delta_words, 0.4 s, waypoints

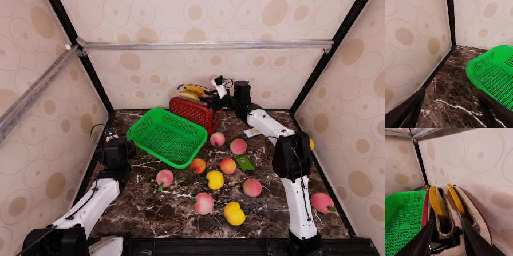R 79 564 670, -74 24 62, 64 0 77, 49. L -329 623 412, -49 42 77, 87 13 48, 91. Camera 800, 0 77 64, 100 0 0

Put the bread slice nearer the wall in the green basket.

R left 4 tipnear 1 ccw 1 close 1
